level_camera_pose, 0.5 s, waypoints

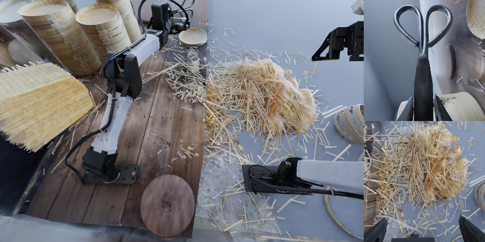R 395 252 323, 4 86 50, 100 -1 -7, 92. L -81 358 807, 8 10 99, -12 99 -9, 25. Camera 573, -3 88 48, 100 3 0
R599563331504586550600499493092 L480589452508510599488599491025

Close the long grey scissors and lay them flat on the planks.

L483599453507513599486598488000
